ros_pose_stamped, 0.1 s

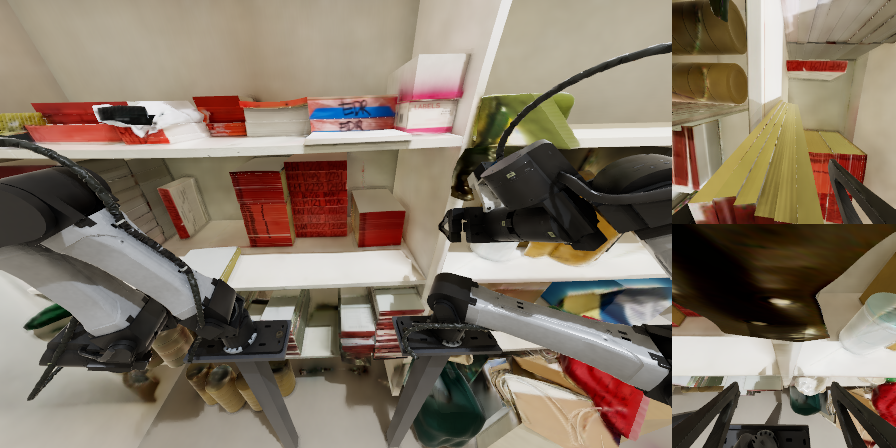R 109 -274 224, 84 0 -55, 0 -100 1, 93. L 120 467 31, 95 28 -11, 11 3 99, 84. Camera -242 12 443, 86 -1 -50, -2 -100 -2
right_pose: {position: {x: 0.1087, y: -0.2740, z: 0.2242}, orientation: {x: 0.880, y: 0.004, z: 0.475, w: 0.004}}
right_gripper: {position: 0.0932}
left_pose: {position: {x: 0.1198, y: 0.4675, z: 0.0314}, orientation: {x: 0.447, y: 0.596, z: 0.534, w: 0.401}}
left_gripper: {position: 0.0843}

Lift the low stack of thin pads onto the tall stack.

right_pose: {position: {x: 0.1088, y: -0.2740, z: 0.2242}, orientation: {x: 0.880, y: 0.004, z: 0.475, w: 0.004}}
left_pose: {position: {x: 0.1293, y: 0.4513, z: 0.0262}, orientation: {x: 0.449, y: 0.589, z: 0.525, w: 0.419}}
left_gripper: {position: 0.0848}
